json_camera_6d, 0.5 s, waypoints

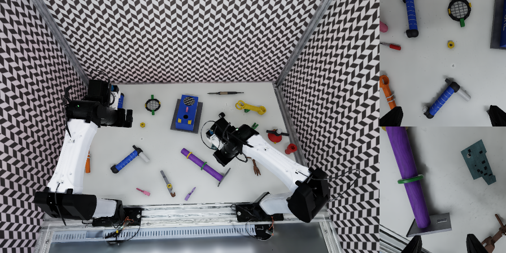R 145 132 860, -7 41 91, 75 -58 32, 50. L -282 -30 786, 0 6 100, 100 6 -1, 94. Camera 943, 2 -49 -87
{"right": {"position": [0.145, 0.132, 0.860], "rotation": [-0.662, -0.702, 0.262, 0.746, -0.584, 0.321], "gripper": 0.050}, "left": {"position": [-0.282, -0.030, 0.786], "rotation": [0.063, -0.996, 0.057, 0.998, 0.063, -0.006], "gripper": 0.094}}

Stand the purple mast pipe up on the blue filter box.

{"right": {"position": [0.125, 0.183, 0.880], "rotation": [-0.756, -0.570, 0.320, 0.654, -0.660, 0.369], "gripper": 0.049}, "left": {"position": [-0.282, -0.029, 0.786], "rotation": [0.064, -0.996, 0.057, 0.998, 0.064, -0.006], "gripper": 0.094}}
